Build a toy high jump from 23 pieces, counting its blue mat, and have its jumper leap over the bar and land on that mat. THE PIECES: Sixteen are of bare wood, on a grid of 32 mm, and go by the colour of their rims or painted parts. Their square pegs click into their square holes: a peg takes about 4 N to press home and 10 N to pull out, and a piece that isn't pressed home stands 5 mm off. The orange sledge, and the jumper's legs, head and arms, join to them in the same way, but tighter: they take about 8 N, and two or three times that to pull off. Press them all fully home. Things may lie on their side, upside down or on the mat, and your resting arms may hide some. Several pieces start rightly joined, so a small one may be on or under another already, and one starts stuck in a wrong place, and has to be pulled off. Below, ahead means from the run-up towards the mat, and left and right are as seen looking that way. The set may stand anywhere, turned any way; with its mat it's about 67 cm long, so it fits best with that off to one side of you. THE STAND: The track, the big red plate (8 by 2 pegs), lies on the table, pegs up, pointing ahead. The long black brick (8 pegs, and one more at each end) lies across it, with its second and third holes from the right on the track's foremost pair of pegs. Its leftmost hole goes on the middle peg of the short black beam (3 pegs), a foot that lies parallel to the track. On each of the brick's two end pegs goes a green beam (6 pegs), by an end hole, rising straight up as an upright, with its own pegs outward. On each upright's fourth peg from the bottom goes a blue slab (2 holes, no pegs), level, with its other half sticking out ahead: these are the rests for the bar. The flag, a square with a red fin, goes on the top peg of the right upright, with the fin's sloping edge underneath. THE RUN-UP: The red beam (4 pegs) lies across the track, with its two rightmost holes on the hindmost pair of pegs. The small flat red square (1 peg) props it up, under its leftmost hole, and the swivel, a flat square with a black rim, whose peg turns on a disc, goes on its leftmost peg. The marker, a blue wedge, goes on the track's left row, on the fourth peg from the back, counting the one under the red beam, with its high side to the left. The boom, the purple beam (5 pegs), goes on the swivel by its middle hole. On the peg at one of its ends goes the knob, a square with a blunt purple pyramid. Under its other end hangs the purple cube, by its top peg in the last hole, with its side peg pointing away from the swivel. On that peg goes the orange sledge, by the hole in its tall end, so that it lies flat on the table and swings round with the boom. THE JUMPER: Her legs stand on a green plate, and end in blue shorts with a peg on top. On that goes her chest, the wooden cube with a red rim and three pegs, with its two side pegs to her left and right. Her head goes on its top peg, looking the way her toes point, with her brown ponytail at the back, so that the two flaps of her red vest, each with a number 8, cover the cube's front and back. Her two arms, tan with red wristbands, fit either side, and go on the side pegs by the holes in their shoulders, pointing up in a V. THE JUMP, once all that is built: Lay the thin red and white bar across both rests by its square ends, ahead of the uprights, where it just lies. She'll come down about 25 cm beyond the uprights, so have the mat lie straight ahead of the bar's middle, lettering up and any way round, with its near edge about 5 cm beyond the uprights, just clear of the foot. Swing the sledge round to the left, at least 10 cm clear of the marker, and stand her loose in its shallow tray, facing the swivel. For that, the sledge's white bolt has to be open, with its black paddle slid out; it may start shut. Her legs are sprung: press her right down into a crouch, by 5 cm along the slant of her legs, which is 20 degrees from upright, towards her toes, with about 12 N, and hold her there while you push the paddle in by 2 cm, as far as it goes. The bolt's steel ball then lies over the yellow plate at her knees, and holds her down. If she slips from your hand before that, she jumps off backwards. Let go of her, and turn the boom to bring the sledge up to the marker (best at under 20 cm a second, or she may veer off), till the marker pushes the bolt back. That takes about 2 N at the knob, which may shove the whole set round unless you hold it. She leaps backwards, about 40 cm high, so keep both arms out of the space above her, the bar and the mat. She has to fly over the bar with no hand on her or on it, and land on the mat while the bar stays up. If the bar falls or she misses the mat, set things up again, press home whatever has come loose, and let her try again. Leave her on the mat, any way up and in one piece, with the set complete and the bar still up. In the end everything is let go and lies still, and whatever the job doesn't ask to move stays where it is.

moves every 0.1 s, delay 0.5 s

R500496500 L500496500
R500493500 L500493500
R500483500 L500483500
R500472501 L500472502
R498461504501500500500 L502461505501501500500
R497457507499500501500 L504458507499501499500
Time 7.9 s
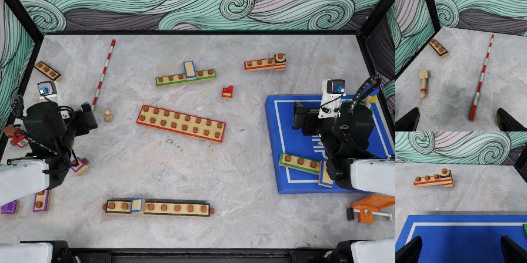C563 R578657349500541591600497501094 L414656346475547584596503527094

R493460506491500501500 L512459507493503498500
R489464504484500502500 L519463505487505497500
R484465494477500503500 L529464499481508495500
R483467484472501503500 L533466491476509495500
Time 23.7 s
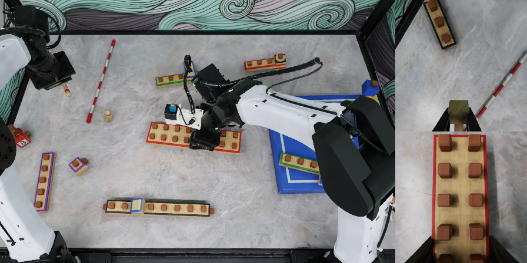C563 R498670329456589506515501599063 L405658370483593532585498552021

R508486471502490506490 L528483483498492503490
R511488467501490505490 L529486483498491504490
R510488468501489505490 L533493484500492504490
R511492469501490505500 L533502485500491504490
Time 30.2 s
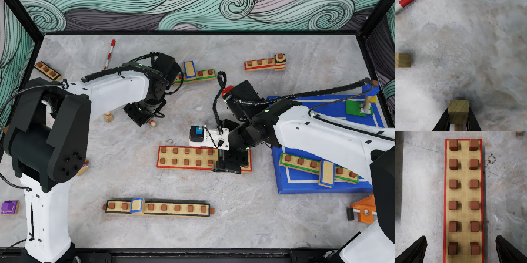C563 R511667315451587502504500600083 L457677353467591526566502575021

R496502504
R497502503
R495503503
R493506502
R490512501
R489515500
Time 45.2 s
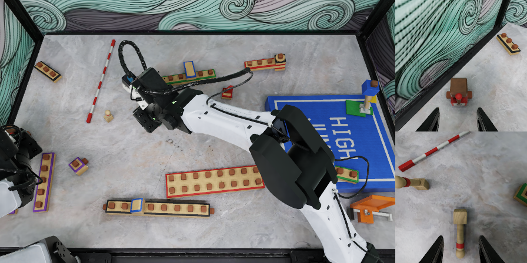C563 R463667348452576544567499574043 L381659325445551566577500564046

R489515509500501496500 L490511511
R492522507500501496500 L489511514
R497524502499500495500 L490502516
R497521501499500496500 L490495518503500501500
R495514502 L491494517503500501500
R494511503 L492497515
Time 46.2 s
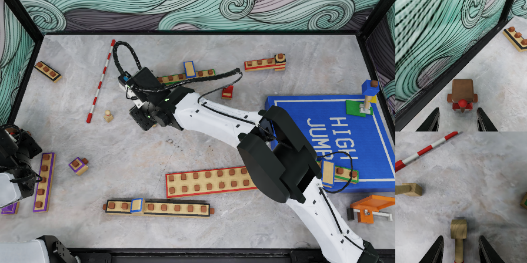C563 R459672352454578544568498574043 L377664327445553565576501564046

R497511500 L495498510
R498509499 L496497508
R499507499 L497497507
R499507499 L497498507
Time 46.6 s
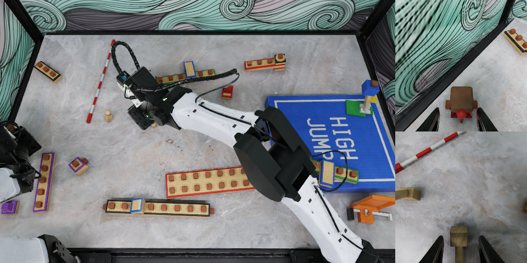C563 R458673353454577544568498574043 L376665329445553565576500565046

R499507499 L497498506
R499507499 L498499505
R499506499 L499500503
R499505499
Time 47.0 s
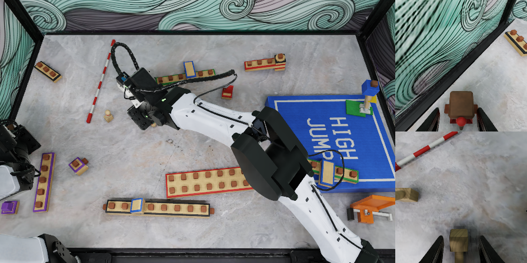C563 R458674353454577544568498574043 L375665330445553565576500565046

R499502499
hold
hold
hold
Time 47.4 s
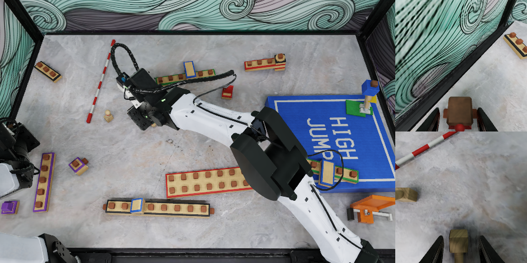C563 R457675353455578544568498574043 L375664332445552565576500564046

R500499500500500500466 L500500500501500500466
R500499500500500500466 L500500500501500500466
R500499500500500500482 L500500500500500500482
R500499500500500500489 L500500499500500500487
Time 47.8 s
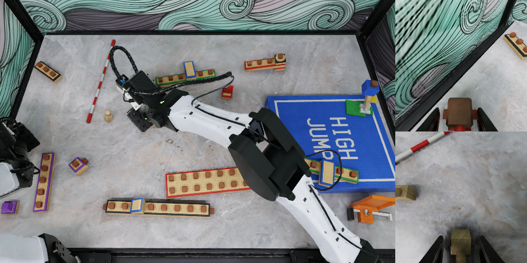C563 R457676353456578544568497574043 L374665332445552565576500564046

R500500500500500500489 L500500499500500500487
R500500500500500500489 L500500499500500500487
hold
hold
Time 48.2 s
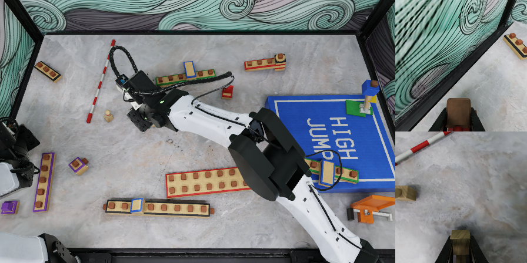C563 R457676353456578544568497574021 L374665332445552566577500564026

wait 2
R500496500
R500492500
R500482500
R500474500
R501470500500498501490
R501470499500496501490
R502475499498494502490
R502476499497491503490
R501478500497490504490
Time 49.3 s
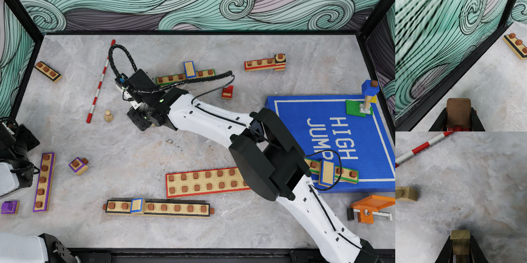C563 R457675353456578544568497574021 L374665332445552566577500564026

R503481501497489504490
R504483501497489505490
R502485500496488505490
R501485499496488506490
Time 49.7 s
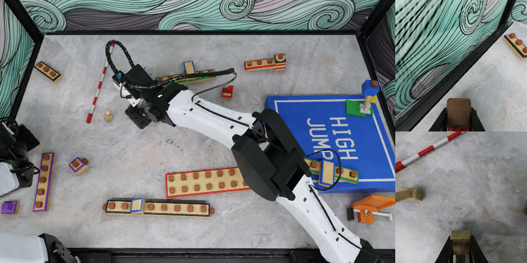C563 R457672352456580541565497576021 L374665332445552566577500564026

R501484498496488506490
R502489497496488506490
R503491497496487505490
R502490497496487506490
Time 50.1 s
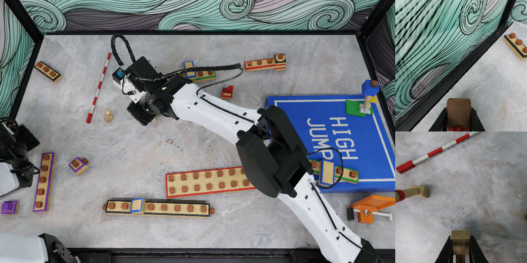C563 R457670353451580535558500581021 L374665332445552566577500564026

R502490497496487506490
R503494496495488506490
R505497495495488506490
R505499495495488506490
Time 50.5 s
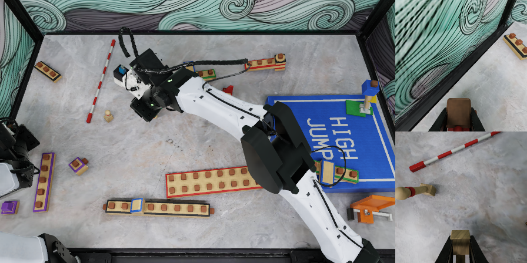C563 R458668353445579527550505587021 L374665332445551566577500564026

R505499495495488506490
R505498495495488506490
R505497495495488507490
R505495495495487507490
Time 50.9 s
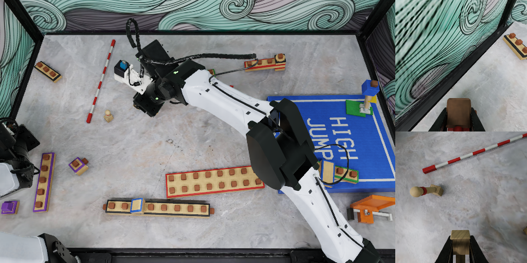C563 R458664353438576520540509591021 L374665332445551566577500564026

R506494494495488508490
R506494494495488508490 L501496500
R507494493495488508490 L500492500
R507493493495488508490 L501482501
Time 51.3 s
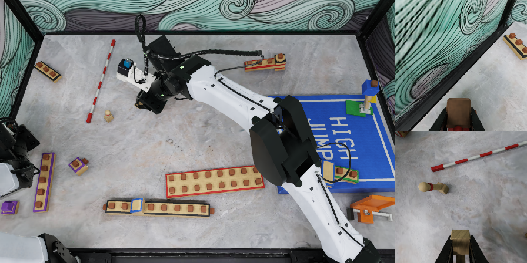C563 R459663353433574512531512594021 L374664332445551566577500564026

R507492494495488509490 L501474503
R507492494495489509490 L507466510499504502490
R508492493495489509490 L513461517497508504490
R506495493495491507490 L512474514496507504490
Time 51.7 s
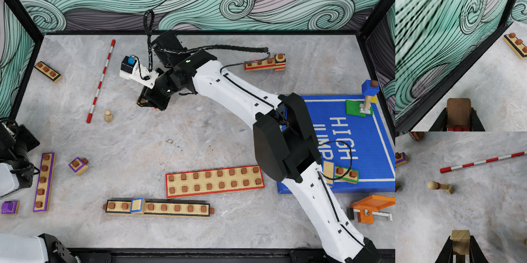C563 R460661353428570504521516597021 L375664332445552566577500564026

R505495494496492507490 L520480515494510505490
R505494494496492507490 L524483515492511506490
R507494494496492508490 L527477518493513508490
R508493496495493508490 L528467520495513510490
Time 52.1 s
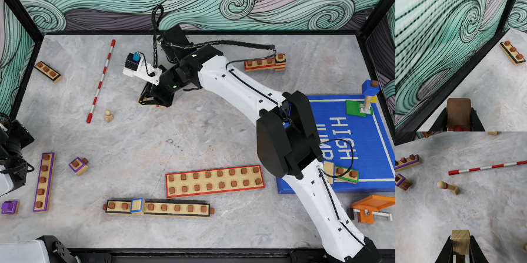C563 R462659353424565497511518598021 L375656332445550567577500563026

R509493496495493508490 L528465517495513511490
R508493495495493508490 L529467515495513511490
R508492495496492508490 L530467512495513512490
R507492495496492508490 L530467509495512512490
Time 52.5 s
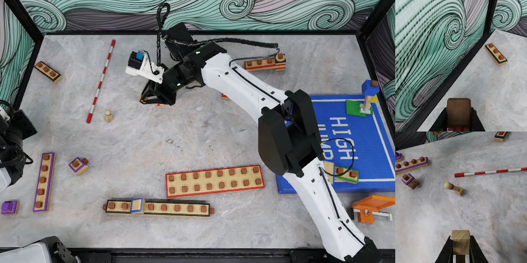C563 R463657353421561492504519598021 L382649336451551571584506554026

R507492495496493508490 L529468508495512512490
R507494495495494507490 L520475506496508509490
R507495494495495506490 L516479503497506508490
R507496495495495506490 L514482501497505507490
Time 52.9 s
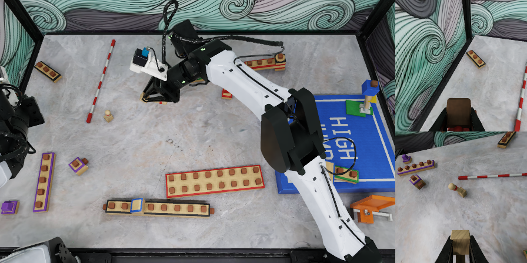C563 R464655353418556487498519598021 L392639342458549577590516540026

R507496495495496505490 L514481501498505507490
R507496496495496505490 L512478503500505507490
R506497496496497504490 L510479503500504506490
R506497496496497504490 L508481503500503505490
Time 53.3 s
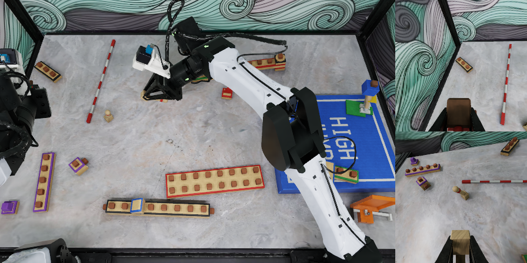C563 R465653353416552484493519598021 L401631344464548580593525527026

R505497496496497504490 L507482503501502504490
R506497496495497504490 L507482503501502504490
R506497497495497504490 L507483503501502504490
R506497497495497504490 L507482504502502504490
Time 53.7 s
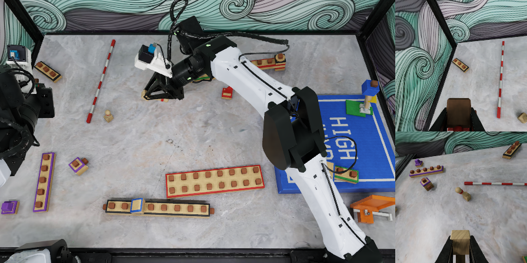C563 R466652353415550482490519598021 L406628344467549581593531520026

R506498497496498504490 L504483504502501503490
R505499497496498503490 L502485504502500502490
R505499496495498503490 L501486504503499501490
R505498497496498503490 L500487504503499501490
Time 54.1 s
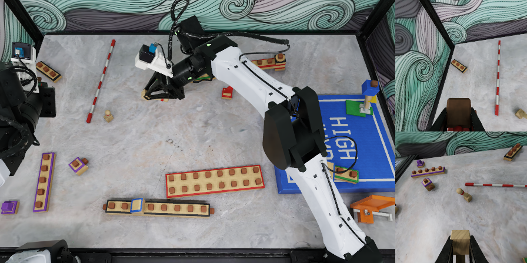C563 R466652352415548481488518598021 L408626343468549581593534515026

R505499497496498502490 L501488504503499501490
R504500497497499501490 L501488504503499501490
R502502497 L501489504503499501490
R500502497 L500492503
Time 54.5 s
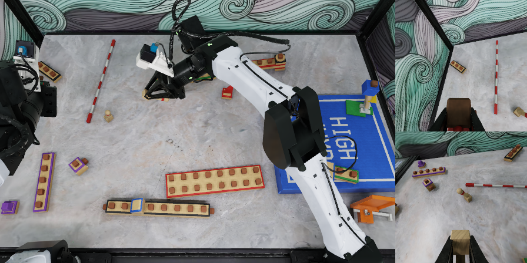C563 R466652353414547480487519597021 L409625343469549581592536513026

R499502498 L499496502
hold
hold
hold
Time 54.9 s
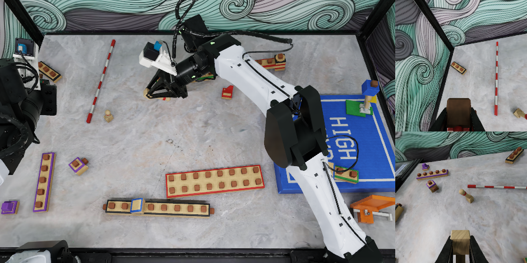C563 R467651352413545478486521597021 L410623344469548582592536514026

R502498500500499502490 L514494500499505504490
R504494501500498504490 L528487499497510508490
R505492501500497505490 L533484497496512509490
R506489502501496507490 L535490495494511512490
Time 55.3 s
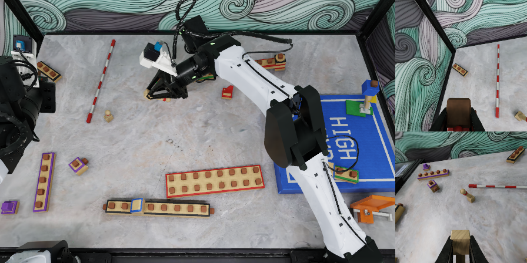C563 R468651352413544477485522597021 L409622344468547582592537515026

R507487503501496507490 L534500493492510514490
R506487503501497507490 L532508493490508514490
R505484502500498507490 L531513492490508516490
R505482500499499506490 L531515492490507518490
R504482499499500506490 L528515492490506517490
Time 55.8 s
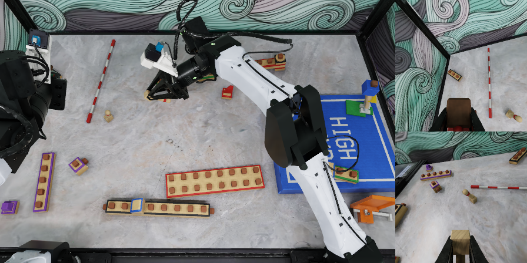C563 R468651351413542475483522596021 L419617345474545585591542506026

R504474498499502506490 L529514491491506518490
R505461498499504506490 L528511490492506519490
R503451500502504507490 L524510489493506517490
R503443499503505508490 L526510487494506519490
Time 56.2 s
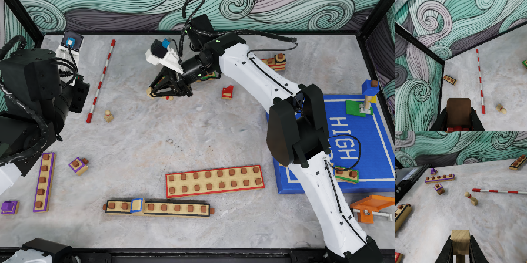C563 R470649352411537472479522595021 L432616344478546586585553493026

R504446497501505508490 L526509485495506520490
R505456496500505507490 L522509487496505519490
R505458496500505507490 L524508485496507519490
R507459494499505506490 L523506483497507521490
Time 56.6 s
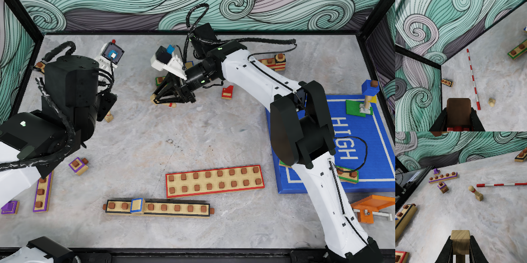C563 R472651349411534471481530593021 L445618341481548585574565480026

R506461495500504506490 L519504485498505519490
R507458494501504507490 L523504482499506520490
R508459492501504507490 L522504480499506521490
R508463492501504506490 L517504482500505520490
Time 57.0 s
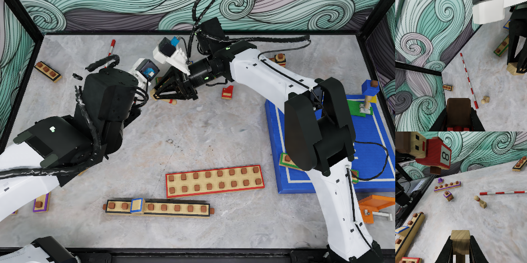C563 R474643347408530473483532593021 L457620337483547586560575471026

R509462492502504506490 L519502480501506521490
R510462492502504506490 L518501478502506522490
R510466493502503505490 L515501481502505520490
R513466496502504505490 L518500477503506520490
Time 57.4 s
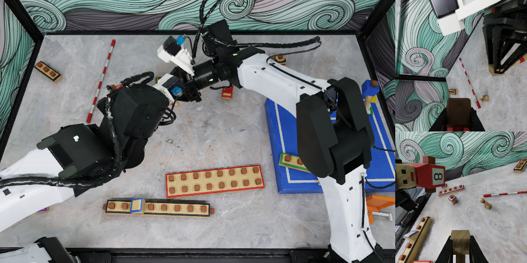C563 R476639343407526475486537592021 L467619332484544588545583466026

R515467498502504505490 L517499476504506521490
R515470499502504504490 L513499478505505520490
R517469500502504505490 L515498475506506521490
R518469500502504504490 L514497474507506521490
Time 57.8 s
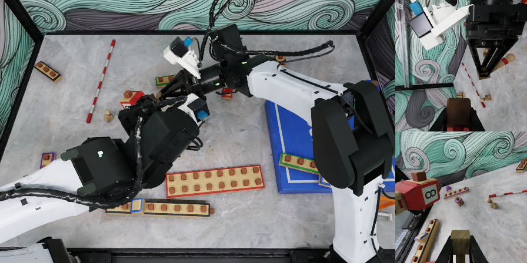C563 R479635339406523477488541590021 L477618325487540591528589465026

R518472500502503504490 L512497477507505520490
R520470500502504504490 L514496476508506522490
R523471498502504504490 L514496477509506524490
R526471495501504503490 L515499483508505528490
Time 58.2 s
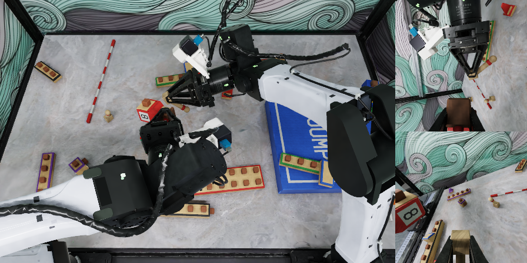C563 R483632337405521479490544589021 L486617317492534594511594467026

R528470495501505503490 L514503491507504531490
R528471494500505503490 L510506502505501533490
R528474491499505503490 L509509508504500535490
R527476491499504503490 L510510510503500535490
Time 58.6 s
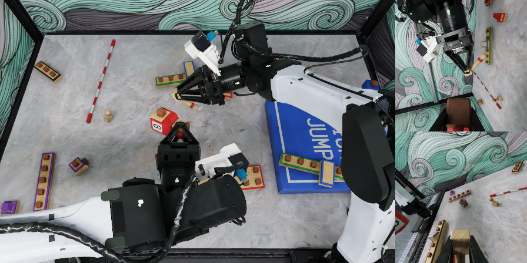C563 R489629337404519482493546588021 L494615308498527596494596473026

R527477490499504503490 L509511511503500535490
R527477490499504503490 L509513513502499535490
R527479488498505503490 L509513514502499534490
R526480486498505503490 L509514514501499534490
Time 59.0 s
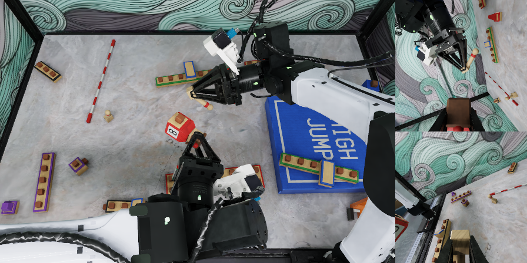C563 R498624335402517486496549587021 L501616304499521598470593480026

R526481485498505503490 L507515513501499535490
R524480487500504503490 L507515513501499534490
R522481488501504503490 L506515513501499532490
R517484490501503502490 L502513511501498527490
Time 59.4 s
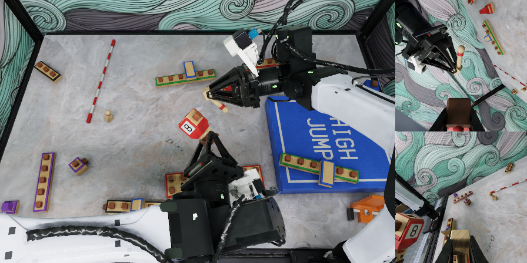C563 R507622333402515490499553585021 L507619306496519598444581482026

R514487489500503502490 L500511510501498524490
R511488491 L499510509501498521490
R510489491500502501490 L497510509501498520490
R509487494 L497511509501498518490
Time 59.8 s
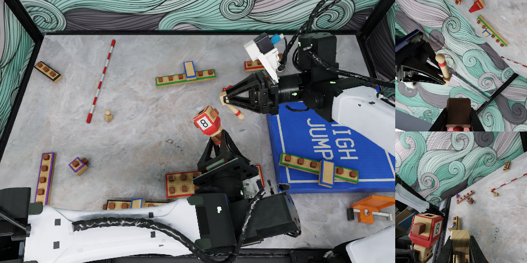C563 R515619328401512494502557582021 L512623309493518598423562483026

R509489494502502501490 L497510508501498516490
R509491493502502501490 L498510508501497515490
R509491492502502501490 L498510508501497516490
R507489494503502501490 L497510507501497515490
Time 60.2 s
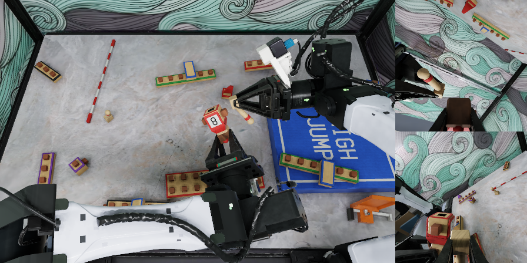C563 R519618325401511496503559580021 L515625311491516598413548484026

R505489496503502501490 L492510506500497514490
R503490497503501500490 L491508505501497511490
R502490499503501500490 L491507505501497510490
R501490499504501500490 L490507505501497509490
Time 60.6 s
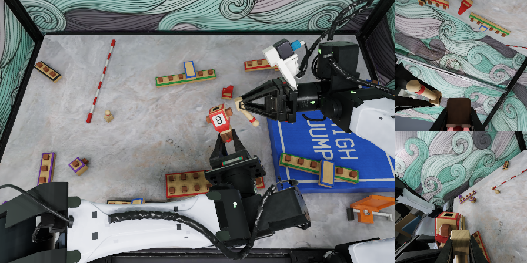C563 R522618324401510497504561579020 L517627312490515598409540485026

R501488501505501501490 L490507505501497508490
R501489501505501501490 L492507504500498508490
R501492501504501500490 L494506502500499506490
R500497501 L496505500500500504490
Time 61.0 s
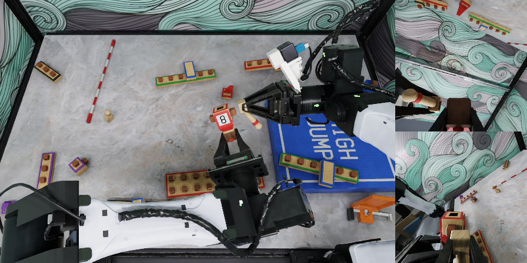C563 R523618323400510498504563578020 L517628312490515598408535485026

L497504499
L498503499
hold
hold
